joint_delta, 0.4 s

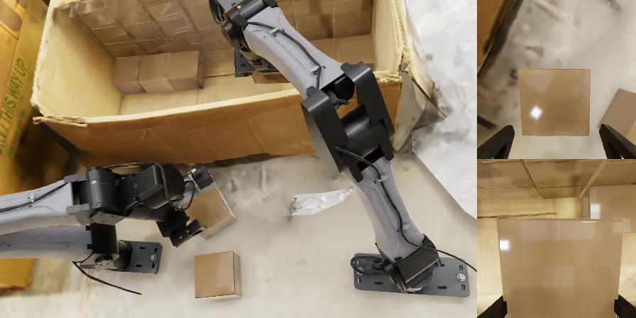R joints 38 124 118 -67 12 35, 404 -38 151, 34 1 -94, 1 -100 -1, 78. L joints -69 58 37 -49 -4 -13, 93 119 90, 19 -27 -94, -81 -58 0, 92. Camera -115 -204 853, 38 27 -88, 10 -96 -25

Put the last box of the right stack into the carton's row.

R498515499504504495486 L500500500500500500501
